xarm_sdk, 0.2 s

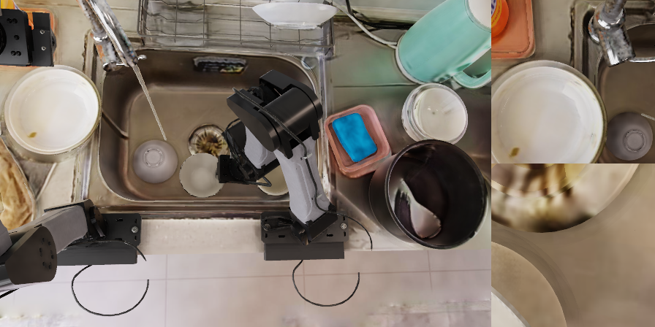R 146 -62 53, -2 34 -94, -1 -94 -34, 40. L 273 270 518, 44 0 -90, -1 -100 0, 92. Camera -5 5 1049, 18 -12 -98, -2 -99 12
right.set_servo_cartesian([145.9, -61.8, 52.6, -160.3, 1.2, -0.3])
right.set_gripper_position(367)
left.set_servo_cartesian([273.3, 270.2, 517.7, 179.8, -26.1, -0.2])
left.set_gripper_position(850)

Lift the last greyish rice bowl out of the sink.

right.set_servo_cartesian([144.4, -70.6, 90.3, -162.4, 0.3, 1.6])
right.set_gripper_position(370)
left.set_servo_cartesian([273.2, 270.1, 517.9, 179.8, -26.1, -0.2])
